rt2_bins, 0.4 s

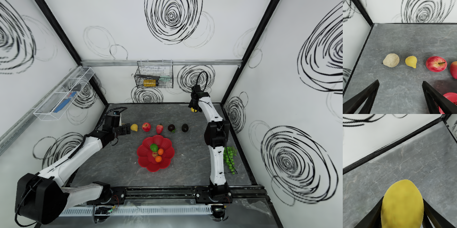R 562 -265 140, 47 -12 -87, -43 -90 -10, 63. L 362 267 164, 69 12 -71, 11 -99 -6, 85. Camera -57 -60 799, 64 -1 -77, -1 -100 0

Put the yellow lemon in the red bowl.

0 128 128 128 128 129 128 192 109 145 129 122 135 120 15
